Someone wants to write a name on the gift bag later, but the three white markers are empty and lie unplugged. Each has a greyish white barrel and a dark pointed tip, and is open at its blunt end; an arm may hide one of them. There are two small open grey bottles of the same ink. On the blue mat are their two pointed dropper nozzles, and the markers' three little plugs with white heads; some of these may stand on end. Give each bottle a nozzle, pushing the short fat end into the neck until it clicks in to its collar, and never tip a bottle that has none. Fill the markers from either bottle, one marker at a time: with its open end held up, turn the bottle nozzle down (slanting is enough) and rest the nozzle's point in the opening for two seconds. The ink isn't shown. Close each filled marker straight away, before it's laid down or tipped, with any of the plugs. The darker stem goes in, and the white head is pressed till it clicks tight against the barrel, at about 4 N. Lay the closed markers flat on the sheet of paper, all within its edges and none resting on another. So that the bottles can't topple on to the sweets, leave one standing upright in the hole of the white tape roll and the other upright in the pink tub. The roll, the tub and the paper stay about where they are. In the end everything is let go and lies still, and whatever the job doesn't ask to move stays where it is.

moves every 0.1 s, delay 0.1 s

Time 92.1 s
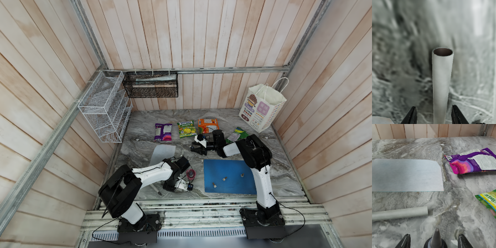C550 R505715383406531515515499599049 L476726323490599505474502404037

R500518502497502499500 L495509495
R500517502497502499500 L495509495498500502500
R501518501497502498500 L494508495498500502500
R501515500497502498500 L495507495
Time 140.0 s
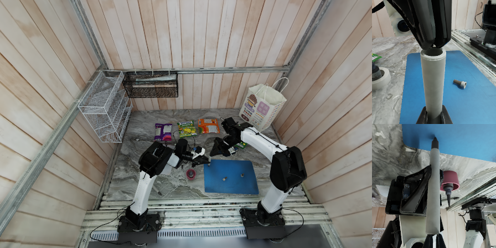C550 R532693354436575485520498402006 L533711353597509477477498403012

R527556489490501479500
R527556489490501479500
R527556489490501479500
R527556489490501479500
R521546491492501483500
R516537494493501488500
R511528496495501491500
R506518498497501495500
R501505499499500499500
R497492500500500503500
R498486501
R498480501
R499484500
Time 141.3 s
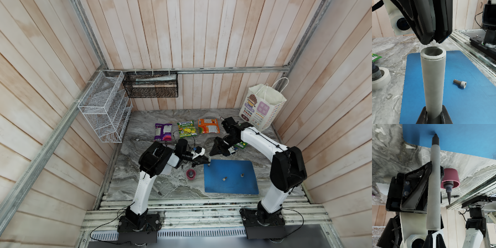C550 R531691354435574486520499402006 L533711353597509477477498403012

R501491498
R502498497
R501501498
hold
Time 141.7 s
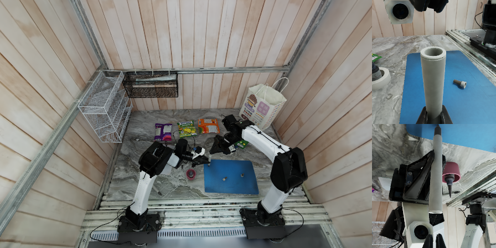C550 R531688354434574486520499402006 L533711353597509477477498403012

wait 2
R506497500507497500500 L500496500
R511493501515493499500 L500492500
R517491501521491499500 L500488500
R520493501525489497500 L500485500
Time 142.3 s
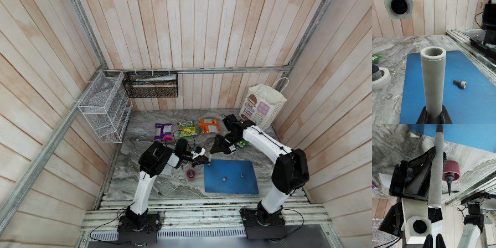C550 R532686353434574488524505403006 L533711353597509477477498403012

R523497502525489496500 L498480501500499501490
R522500503526489495500 L497476503500498501490
R522501504527488494500 L490471506496492504490
R522501504528488493500 L483470507493487507490
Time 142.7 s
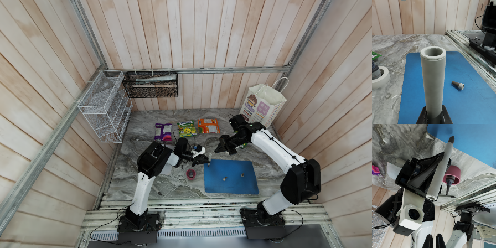C550 R538681352435576500534528410006 L532708353597511478479493402012

R522502508528488492500 L477473507489484511490
R521504510529489492500 L475476508487482513490
R520508514529489491500 L474485507486482514490
R519511516529489491500 L472494505484481515490
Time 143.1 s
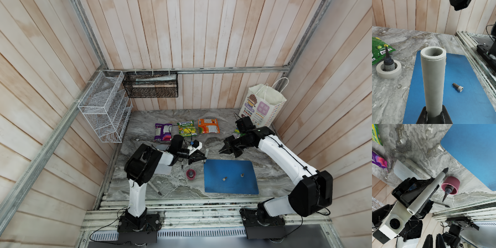C550 R544680351438577512544547424006 L525700355598520493497482402012

R518512519529489490505 L470503505483481516490
R517514521530490490505 L468506504483481516490
R516514522530490489507 L467507504484482516490
R515515523531490489505 L466508503484482516490
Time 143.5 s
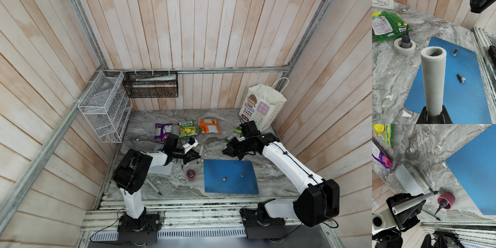C550 R548684353441577523555559441010 L516701357593535506519467408012

R515514524531491488507 L466508503485482516490
R516514524531491487505 L466509501485482516490
R516512525532492487507 L465508501485483517490
R516511526532492486505 L465508501485483517490
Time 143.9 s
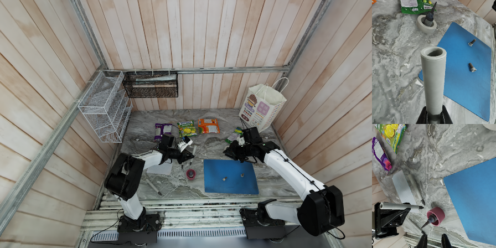C550 R552689356445576535565565461017 L506705358584552515540458419012

R517510526532493486507 L465506502485483517490
R517509526532493485505 L466501505487483517490
R517507526532494485507 L466497507488484517490
R517506526532494484505 L466497508489484518490
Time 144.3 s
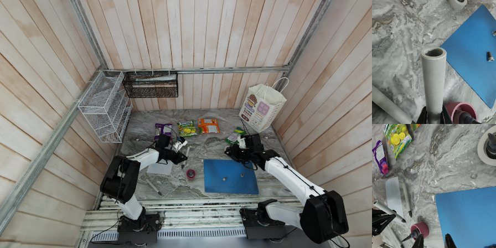C550 R555694358450572548575564482024 L495709358571569517560454435012

R517504526532495484507 L465498507488484518490
R517503526532496483505 L465500505488484519490
R517501526531496483507 L464501504487485519490
R517500526531497482505 L464504504486485520490
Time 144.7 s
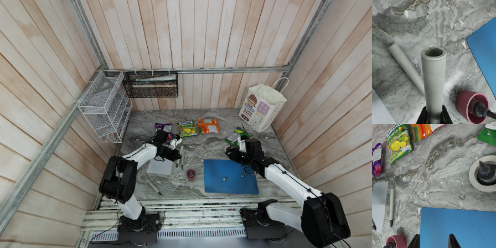C550 R559699361455566560583556501031 L486710361554582518577460450012

R518498527531498482507 L463507503485486520490
R518498526531499482505 L462509501485486520490
R518498525530500481507 L462508500485486521490
R519499524529500481505 L462506501485487521490
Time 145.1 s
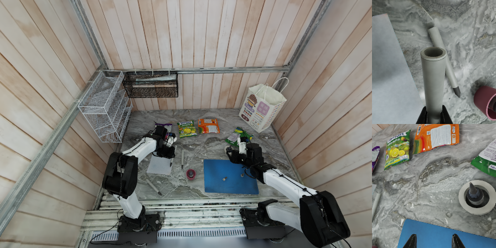C550 R562702365461557572590541516038 L475712363536593512589470466012

R519503519528501480507 L465505504486488521490
R520506515528502480505 L466505505486488521490
R519510512527503481507 L468506505486489521490
R517507512526503483505 L472505504487491519490
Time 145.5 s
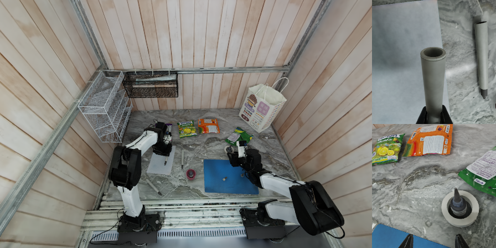C550 R566710366469551580595522523045 L467715367517599503596484479012

R515499513526503486500 L475504502488492517490
R511489516524503490500 L480504498491494513490
R508482518522503493500 L485505496494495509490
R506481517519503495500 L488505495495497506490
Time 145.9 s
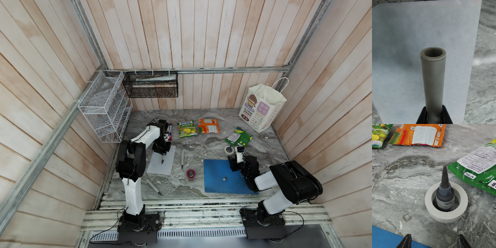C550 R569717368474545585596508525047 L462718368505600495599494485012

R505485514516503496500 L491505497497497505490
R505490511513503497500 L492506498497498504490
R505491510511503497500 L493505499498498504490
R504491510511502497500 L494506499498498504490
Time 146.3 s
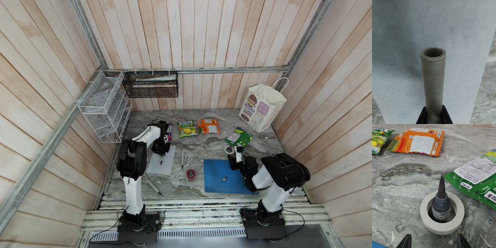C550 R569718370476541588597504525047 L461720368502600492599497486012

R504490510510502498500 L494505500498498503490
R504490508509502498500 L495503500499498503490
R504488506508503499500 L496501501
R505488505507503499500 L497499501
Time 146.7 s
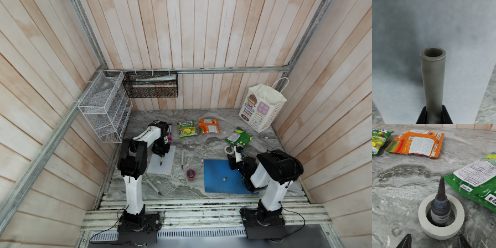C550 R569718372476538589597503525047 L460721368501600491599498487012

R505491504506503499500 L497499501
R505491503506502499500 L497499500
R504493503505502499500 L498499500
R503494502504502499500 L498499500
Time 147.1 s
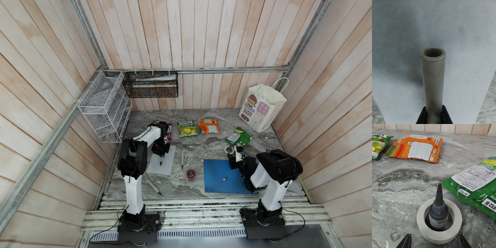C550 R569717372477535591597501524047 L460721368500600491599499488012

R503496501503501499500
R502498500
R501501498
R500502498
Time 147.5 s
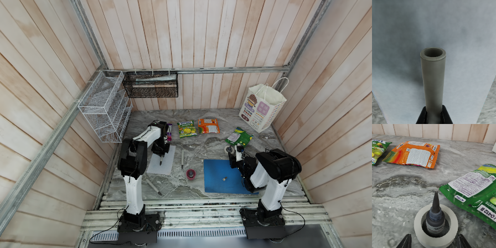C550 R570715373478532592597500523047 L459721368499600492599500488012

R500503497
R500503498
R500503499
hold
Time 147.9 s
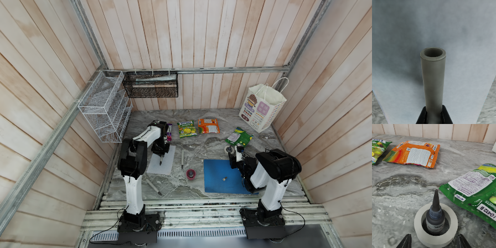C550 R570715373478532592597500523047 L459721368499600491599500488012

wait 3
L501504501
L501509502
L501509502
L501509503
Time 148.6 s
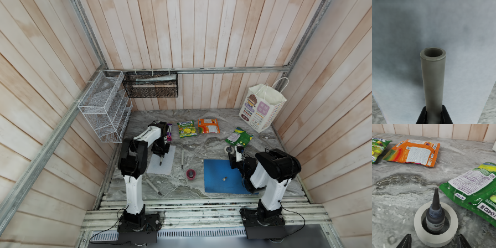C550 R570716372478533592597500523047 L459723368499599490599500488012

L501509503
L501508502
L501509500
L500511498
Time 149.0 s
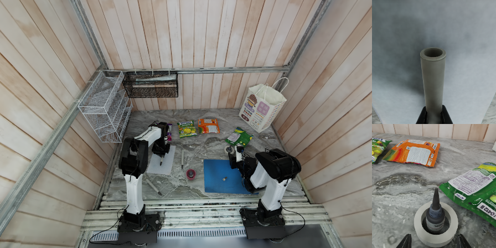C550 R570716372478533592597500523047 L459724369499600491599500488012

L500512497
L499514495
L500511496
L500509496
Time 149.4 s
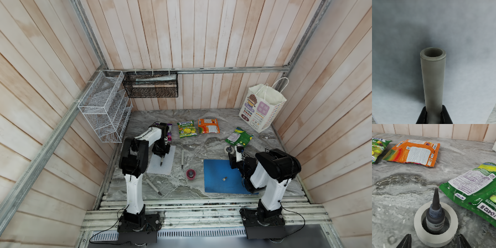C550 R570716372478533592597500523047 L459726368499600491599500488012

L500507497
L500506497
L499506496
L500506496
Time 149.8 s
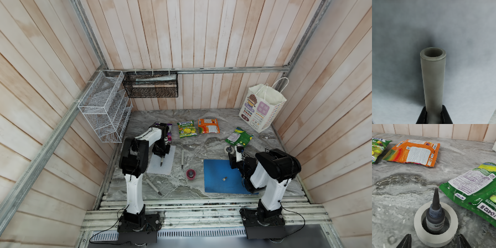C550 R570716372478533592597500523047 L459726369499600492599500488012

L500505496
L500503499
L500502499
L500502499
L500502499
R504498498500492500500 L500501499
R508497496500484500500 L500500499
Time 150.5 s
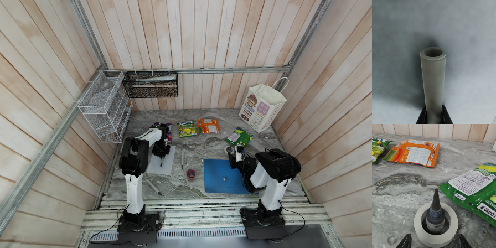C550 R570716373477533592597500525047 L459727368499600491599500488012

R510495494500477500500 L500500499499500500514
R502492492500470500500 L500500499499500500512
R487494497501469500500 L499487495499500500511
R479500502501472500500 L499473492
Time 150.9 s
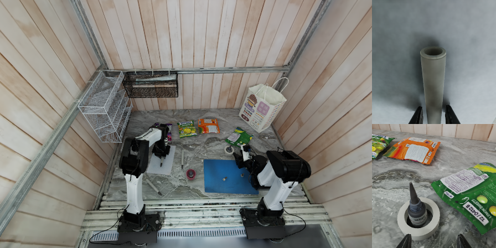C550 R579714374464533587592500538047 L459727368499600491599500488024

R477506499499479500500 L511464491499498499500
R483508494498486500500 L523456492500496499500
R489506492498492501500 L524459498502496499500
R493503494499495500500 L534466500503497499507
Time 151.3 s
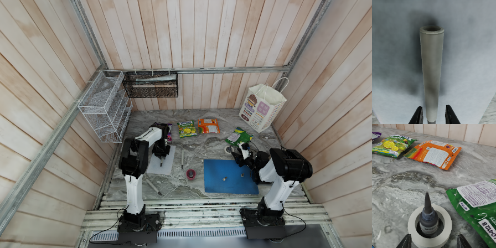C550 R574715375451532581586500552047 L461723366498599488600501491024

R495502495499496500500 L539473500501496499507
R496501496 L546477500501495499500
R497501497 L535483501500496498500
R498500498 L533490497498495499500
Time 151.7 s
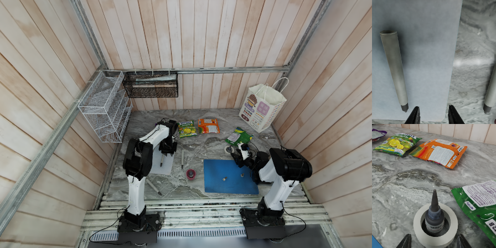C550 R572716374448533579584501555047 L475716367499600492600501492030

L531492495496495499500
L533491498498495500500
L534489497498496499500
L527490496498497499500
